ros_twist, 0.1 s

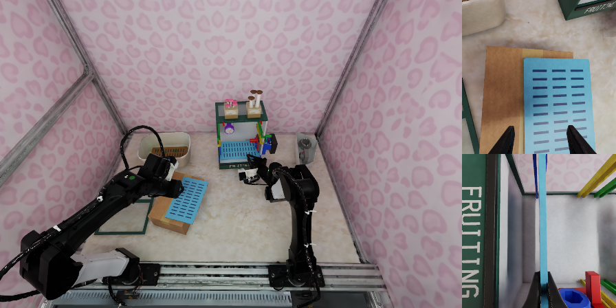R 499 -149 93, 82 58 0, 1 0 100, 6. L 276 162 160, 44 -24 -86, -25 -96 14, 55. Camera -145 -62 880, 64 0 -77, 1 -100 0

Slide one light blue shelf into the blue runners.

right_twist: {linear: {x: 0.018, y: 0.002, z: 0.000}, angular: {x: 0.00, y: 0.00, z: 0.00}}
right_gripper: {position: 0.000}
left_twist: {linear: {x: 0.000, y: 0.000, z: 0.000}, angular: {x: 0.00, y: 0.00, z: 0.00}}
left_gripper: {position: 0.056}
